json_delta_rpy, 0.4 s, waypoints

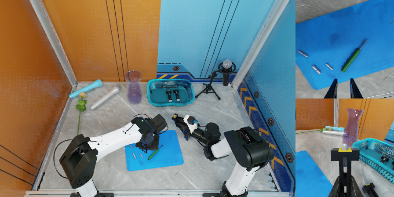R 351 -112 112, 62 78 -10, 78 -61 13, 16. L 224 43 98, 16 -10 -98, -16 -98 8, 21. Camera -132 55 900, 64 0 -77, 0 -100 1

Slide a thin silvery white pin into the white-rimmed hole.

{"right": {"position": {"x": 1.0, "y": -2.0, "z": -2.5}, "rotation": {"roll": 40.4, "pitch": 42.4, "yaw": 10.2}, "grip": 0.00}, "left": {"position": {"x": -10.0, "y": 15.8, "z": -20.5}, "rotation": {"roll": -2.1, "pitch": 1.0, "yaw": 23.0}}}
